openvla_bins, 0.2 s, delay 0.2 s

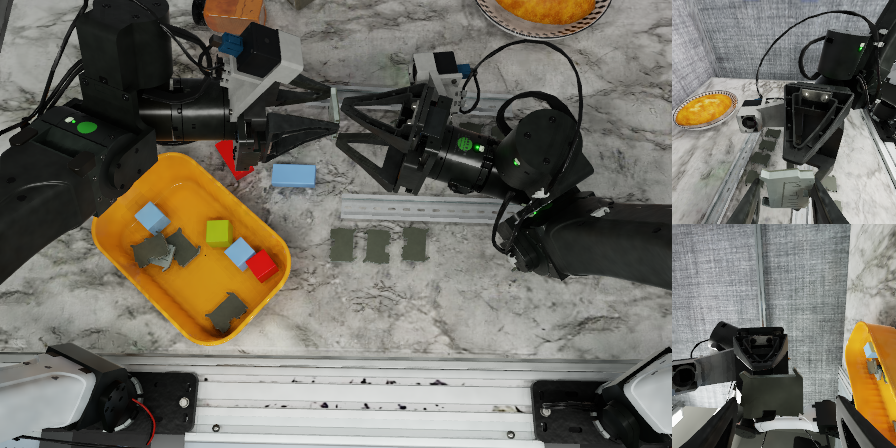R 16 -101 564, -96 -29 4, -6 33 94, 68. L -12 -112 545, 97 -5 25, 12 95 -28, 35. Camera 712, -5 -30 -95

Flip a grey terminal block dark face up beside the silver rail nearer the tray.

128 128 128 128 129 127 193 128 128 128 128 128 128 65
